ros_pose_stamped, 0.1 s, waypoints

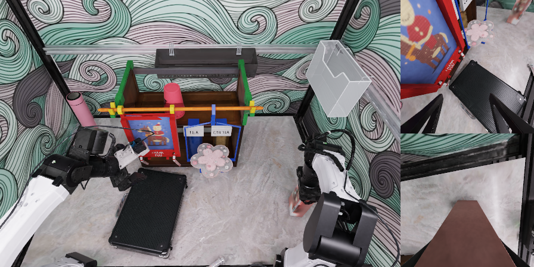R 241 -417 131, -2 -18 -98, -98 18 -2, 70. L 268 145 264, 45 -52 -73, -86 -48 -18, 80. Camera -127 -54 880, 65 0 -76, -1 -100 -1
right_pose: {position: {x: 0.2413, y: -0.4170, z: 0.1313}, orientation: {x: 0.638, y: -0.765, z: 0.064, w: 0.063}}
right_gripper: {position: 0.0702}
left_pose: {position: {x: 0.2683, y: 0.1450, z: 0.2638}, orientation: {x: 0.784, y: -0.498, z: 0.354, w: 0.109}}
left_gripper: {position: 0.0799}

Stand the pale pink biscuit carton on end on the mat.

right_pose: {position: {x: 0.2393, y: -0.4150, z: 0.1313}, orientation: {x: 0.638, y: -0.765, z: 0.060, w: 0.064}}
right_gripper: {position: 0.0653}
left_pose: {position: {x: 0.2680, y: 0.1453, z: 0.2646}, orientation: {x: 0.785, y: -0.494, z: 0.358, w: 0.110}}
left_gripper: {position: 0.0796}
